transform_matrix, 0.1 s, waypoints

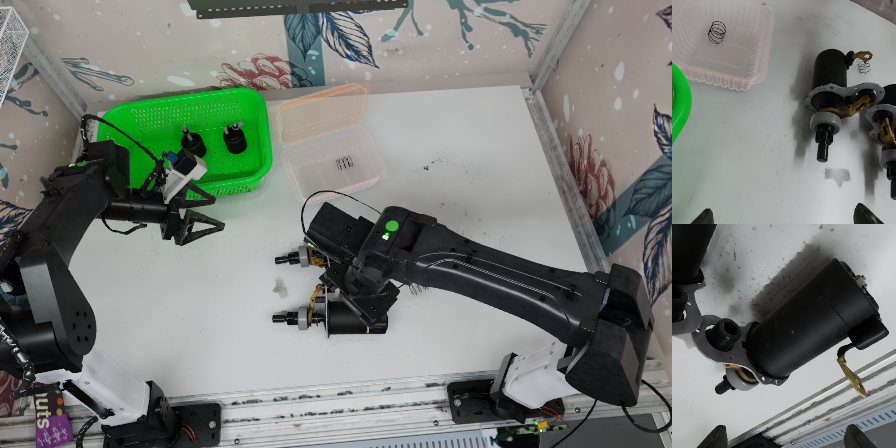R 164 -39 147, 0 20 -98, -74 -66 -13, 64. L 353 201 148, 11 -83 -55, -90 -32 30, 76. Camera -43 -7 847, 45 -3 -89, -8 -100 -1
right matrix: 0.675 -0.738 -0.002 0.164 -0.723 -0.662 0.195 -0.039 -0.145 -0.130 -0.981 0.147; gripper: 0.064
left matrix: 0.425 -0.899 0.108 0.353 -0.464 -0.319 -0.826 0.201 0.777 0.301 -0.553 0.148; gripper: 0.076

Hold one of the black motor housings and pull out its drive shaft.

right matrix: 0.674 -0.738 0.011 0.164 -0.725 -0.660 0.197 -0.039 -0.139 -0.141 -0.980 0.147
left matrix: 0.412 -0.911 -0.014 0.300 -0.487 -0.208 -0.848 0.179 0.770 0.356 -0.530 0.152
